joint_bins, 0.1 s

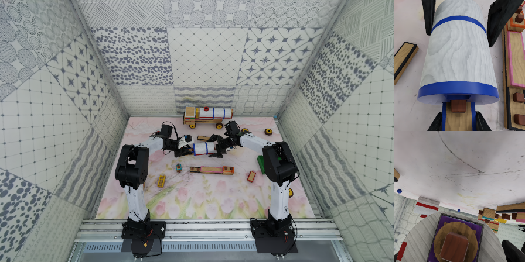R joints 20 119 83 -26 -46 109, 405 -25 83, 7 79 -61, -96 -11 -24, 87. L joints -11 113 74 -26 48 60, 395 96 80, 10 -80 -59, -99 -13 1, 31. Camera -112 59 894, 63 -1 -78, -1 -100 0

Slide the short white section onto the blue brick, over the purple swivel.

126 120 126 125 128 127 255 128 128 128 128 128 128 0
